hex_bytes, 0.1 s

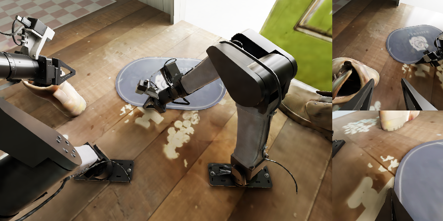R -104 532 346, -82 57 -6, 0 11 99, 0. L -323 308 339, 23 71 66, 95 -1 -32, 58. Camera 546, -2 85 52, 100 3 0

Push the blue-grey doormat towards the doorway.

8018407FD7EE7FF80DFFF8008008008008008005D6
